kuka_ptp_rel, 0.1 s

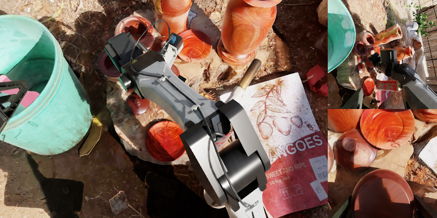R joints 37 126 95 -44 30 64, 427 18 46, 48 -26 -84, -51 -86 -2, 85. L joints 46 66 71 -71 62 -1, 256 256 304, 77 -47 -42, 10 -57 82, 55. Camera 51 0 806, 35 2 -94, 5 -100 0

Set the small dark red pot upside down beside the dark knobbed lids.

R: PTP_REL {A1 0.04, A2 -0.03, A3 -0.07, A4 -0.03, A5 -0.04, A6 0.06}
R: GRIP(74.0)
L: PTP_REL {A1 0.00, A2 0.07, A3 -0.22, A4 -0.10, A5 -0.02, A6 0.03}
L: GRIP(55.6)
